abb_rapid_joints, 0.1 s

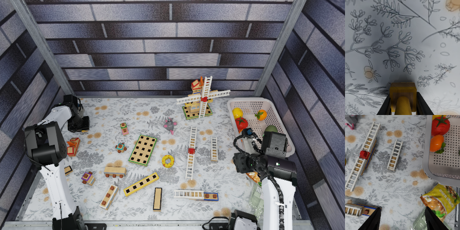R joints -18 50 58 -66 -15 -22, 217 -326 203, 56 9 -82, 16 -99 0, 58. L joints 14 131 105 -48 0 2, 491 423 14, 25 6 -97, 21 -98 -1, 30. Camera -120 -59 874, 64 0 -77, 0 -100 0
T_ROB_R: MoveAbsJ [-17.7,50.3,57.7,-65.5,-15.4,-22.4], vmax, fine, tool0;
T_ROB_R: g_MoveTo 57.9;
T_ROB_L: MoveAbsJ [13.7,131.5,104.7,-47.7,0.2,1.7], vmax, fine, tool0;
T_ROB_L: g_MoveTo 30.5;

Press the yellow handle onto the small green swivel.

T_ROB_R: g_MoveTo 57.7;
T_ROB_L: MoveAbsJ [13.8,130.4,106.6,-50.3,0.8,1.7], vmax, fine, tool0;
T_ROB_L: g_MoveTo 0.0;
